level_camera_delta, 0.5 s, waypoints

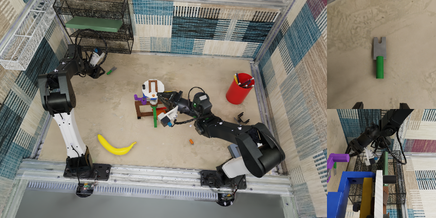R -1 708 465, -90 0 44, 0 -100 -1, 7. L -330 867 732, 38 76 53, 82 -1 -58, 33. Camera 946, 2 87 49, 100 -2 0

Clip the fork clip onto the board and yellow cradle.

R500500500501500500493 L494512499498498502501
